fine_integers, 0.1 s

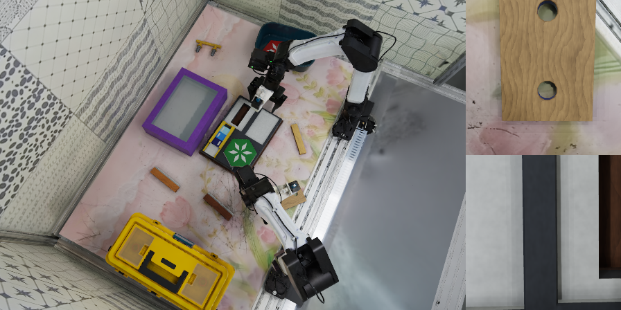R 315 -188 44, 6 39 -92, 99 -10 2, 87. L 136 141 69, -22 -26 -94, -75 66 0, 86. Camera 158 376 1189, 14 -28 -95, -89 -45 0
31515,-18822,4434,-21119,-19155,-4548,8701,13587,14103,6944,11664,-25715,2079,8616

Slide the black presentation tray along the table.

31931,-15197,3740,-20890,-18868,-4602,8780,13585,14105,6944,11642,-25717,2058,8706
